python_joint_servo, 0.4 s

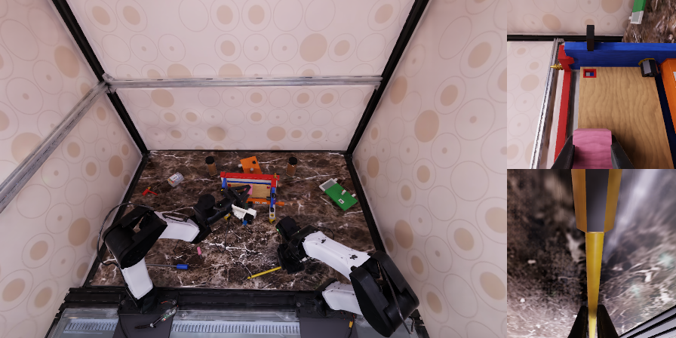R joints 34 73 31 -44 -13 107, 128 -171 18, -7 23 -97, -96 -29 0, 7. L joints -41 106 41 65 9 90, 358 -31 182, 66 -75 0, 0 -1 -100, 30. Camera -121 -72 885, 64 2 -77, 2 -100 -1
right.servo_j([0.587, 1.270, 0.537, -0.770, -0.222, 1.862])
right.gripper.move(0.007)
left.servo_j([-0.717, 1.842, 0.716, 1.129, 0.151, 1.573])
left.gripper.move(0.030)

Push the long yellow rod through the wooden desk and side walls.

right.servo_j([0.590, 1.220, 0.599, -0.885, -0.221, 1.866])
right.gripper.move(0.000)
left.gripper.move(0.000)
